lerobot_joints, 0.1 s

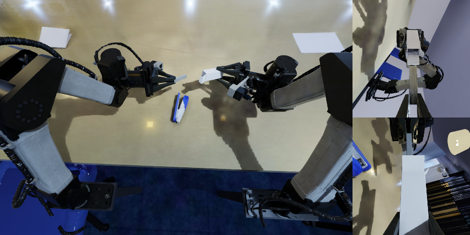R joints 3 124 49 74 -73 -71, 408 -132 128, 26 97 0, 32 -8 94, 31. L joints -17 120 53 64 72 -108, 360 30 148, 1 -100 -2, 36 -1 93, 10. Camera 38 -5 556, 41 4 -91, 4 -100 -2
{"right_j1.pos": 2.6, "right_j2.pos": 123.7, "right_j3.pos": 49.3, "right_j4.pos": 74.0, "right_j5.pos": -72.5, "right_j6.pos": -71.0, "right_grip.pos": 33, "left_j1.pos": -17.5, "left_j2.pos": 120.3, "left_j3.pos": 52.6, "left_j4.pos": 64.1, "left_j5.pos": 72.0, "left_j6.pos": -107.8, "left_grip.pos": 11}

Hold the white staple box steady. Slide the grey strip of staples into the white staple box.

{"right_j1.pos": 2.8, "right_j2.pos": 124.3, "right_j3.pos": 50.1, "right_j4.pos": 72.8, "right_j5.pos": -74.2, "right_j6.pos": -71.6, "right_grip.pos": 26, "left_j1.pos": -17.5, "left_j2.pos": 120.0, "left_j3.pos": 53.0, "left_j4.pos": 63.6, "left_j5.pos": 72.4, "left_j6.pos": -106.4, "left_grip.pos": 4}
